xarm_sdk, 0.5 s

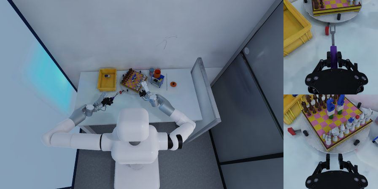R 519 -44 108, 69 38 -61, 48 -88 0, 20. L 439 235 105, 67 -52 -53, -62 -79 0, 16. Camera -175 -29 1339, 47 -1 -88, 0 -100 1
right.set_servo_cartesian([519.3, -44.0, 108.0, 179.7, -52.1, 29.2])
right.set_gripper_position(249)
left.set_servo_cartesian([438.9, 234.7, 105.3, -179.7, -57.8, -38.4])
left.set_gripper_position(192)

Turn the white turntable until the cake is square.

right.set_servo_cartesian([568.0, -82.9, 93.8, 179.6, -52.2, 43.9])
right.set_gripper_position(240)
left.set_gripper_position(5)
